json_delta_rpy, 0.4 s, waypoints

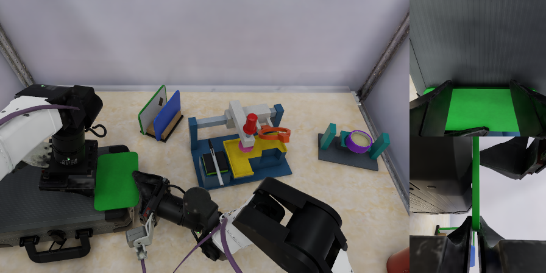R 348 156 106, 37 93 3, -2 -2 100, 4. L 337 261 122, -5 27 -96, 99 15 -1, 70. Camera 8 5 719, 61 -2 -79, -1 -100 2

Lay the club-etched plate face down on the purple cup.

{"right": {"position": {"x": -13.6, "y": -32.6, "z": 23.6}, "rotation": {"roll": -0.6, "pitch": 9.2, "yaw": 1.5}, "grip": 0.00}, "left": {"position": {"x": -2.0, "y": -0.5, "z": 31.0}, "rotation": {"roll": -1.5, "pitch": -0.9, "yaw": 0.0}}}
